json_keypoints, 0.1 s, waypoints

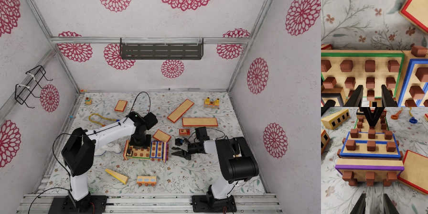R 249 -128 40, 9 87 -48, 100 -7 6, 27. L 256 44 74, 1 -1 -100, -7 -100 1, 28. Camera -130 -65 890, 63 1 -77, 0 -100 -1
{"right": {"points": [238.0, -232.4, 97.3, 225.5, -126.0, 38.4, 272.5, -129.4, 41.1]}, "left": {"points": [255.6, 44.7, 194.3, 254.6, 19.7, 74.5, 257.9, 67.7, 74.1]}}

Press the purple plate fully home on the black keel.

{"right": {"points": [235.7, -227.6, 88.1, 220.1, -120.2, 31.7, 266.9, -123.6, 31.8]}, "left": {"points": [256.3, 44.8, 194.9, 255.5, 19.9, 75.2, 258.5, 67.3, 74.7]}}
